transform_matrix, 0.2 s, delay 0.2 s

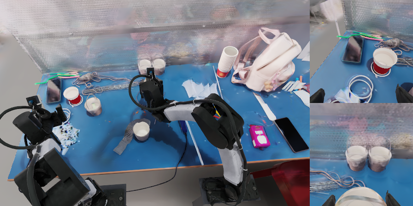R 481 30 133, 96 4 -27, 4 -100 1, 60. L 339 461 153, 90 25 -37, 27 -96 1, 88. Camera -95 36 828, 54 -2 -84, -7 -100 -1
right matrix: 0.267 0.042 0.963 0.481 0.020 -0.999 0.038 0.030 0.963 0.009 -0.268 0.133; gripper: 0.060
left matrix: 0.353 0.269 0.896 0.339 0.106 -0.963 0.247 0.461 0.929 0.008 -0.369 0.153; gripper: 0.088

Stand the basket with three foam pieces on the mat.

right matrix: 0.239 0.452 0.859 0.450 0.136 -0.892 0.432 0.105 0.961 0.014 -0.275 0.133; gripper: 0.058
left matrix: 0.354 0.269 0.896 0.339 0.106 -0.963 0.247 0.461 0.929 0.008 -0.370 0.153; gripper: 0.087
